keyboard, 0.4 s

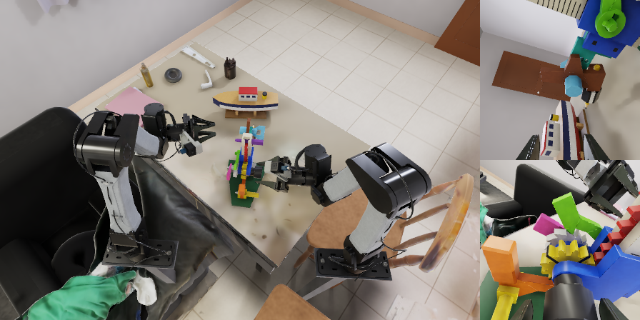R 58 770 429, -94 24 23, 14 -33 93, 55. L -96 729 570, 99 7 16, -2 95 -31, 37. Camera 857, 0 85 53, 100 1 0

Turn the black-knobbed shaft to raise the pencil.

R> x42
